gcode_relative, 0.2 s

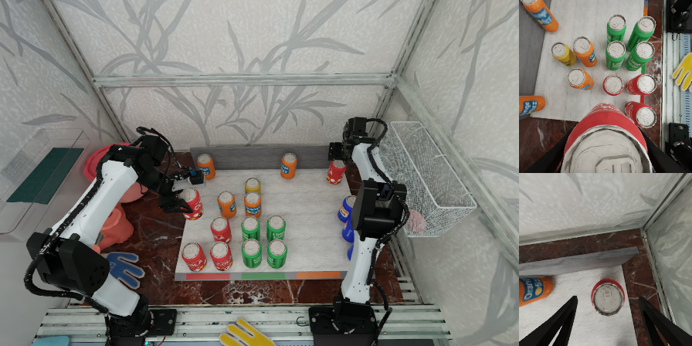R 553 -390 171, 61 -9 -79, -16 -99 0, 80. L 291 160 244, 5 -51 -86, -100 -10 0, 66. Camera -130 -57 877, 64 0 -77, -1 -100 -1

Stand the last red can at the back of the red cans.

T1 G91 G1 X0.0 Y0.0 Z0.0 A0.0 B0.0 C0.0 S81.0
T2 G91 G1 X-0.8 Y3.3 Z-6.4 A0.2 B0.2 C-0.2 S50.5
